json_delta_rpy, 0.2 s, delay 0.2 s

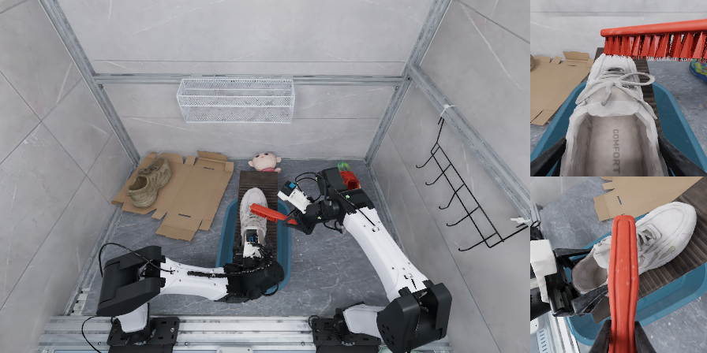R 256 -127 237, 18 67 -72, 85 -48 -23, 19. L 246 -20 147, 97 1 -24, 1 -100 1, 77. Camera -129 -52 899, 65 -1 -76, 0 -100 1

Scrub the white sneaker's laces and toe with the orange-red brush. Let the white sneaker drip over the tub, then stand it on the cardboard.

{"right": {"position": {"x": -1.4, "y": 4.0, "z": -2.4}, "rotation": {"roll": 0.6, "pitch": 0.2, "yaw": 1.8}, "grip": 0.00}, "left": {"grip": 0.39}}
